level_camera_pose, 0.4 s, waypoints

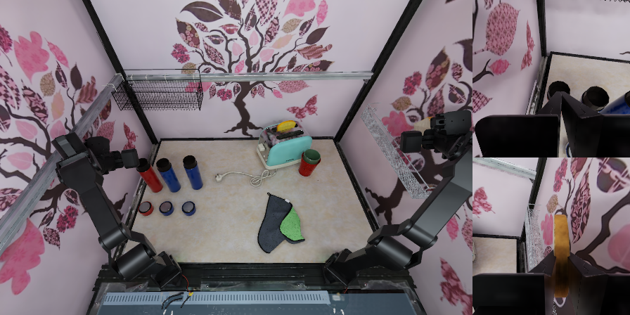R 590 408 425, 37 39 84, 91 -35 -24, 7. L -435 529 439, -12 62 78, 99 -1 16, 0. Camera 881, -1 77 63, 100 1 0
R648602356537539584591465476007 L391632360488562578599499516000

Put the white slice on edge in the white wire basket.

R649612356538552576590460483008
